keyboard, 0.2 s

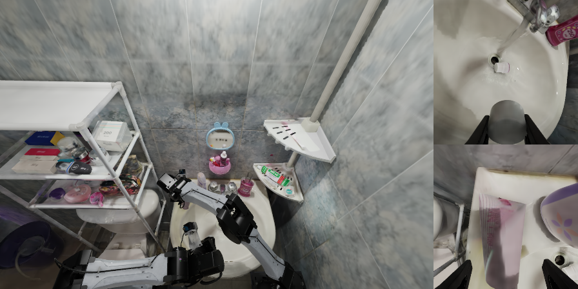R -147 801 436, -1 88 47, 100 -3 6, 78. L -19 770 208, 28 72 64, 81 -53 25, 37. Camera 867, 1 71 71, 100 -2 0

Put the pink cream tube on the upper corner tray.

R> x1 L> x37
